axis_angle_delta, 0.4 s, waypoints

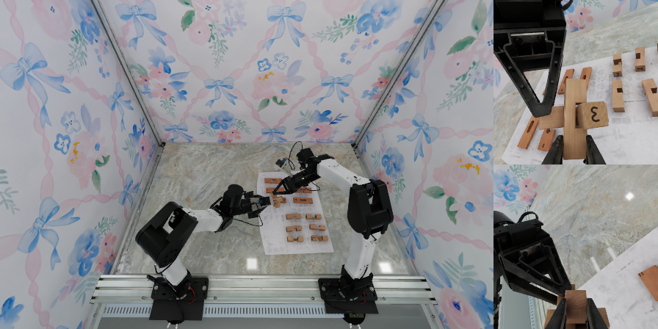R 334 -57 137, -18 82 -53, 61 -33 -72, 17. L 296 -23 119, 35 -88 -31, -88 -21 -42, 19. Camera -123 67 879, 63 0 -78, 0 -100 1

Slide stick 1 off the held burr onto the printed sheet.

right position: 0.1 -0.1 -0.2; rotation: -0.28 -0.02 -0.96 0.8; gripper: 0.5
left position: -0.9 0.6 2.4; rotation: -0.59 -0.79 -0.13 3.1; gripper: 0.7
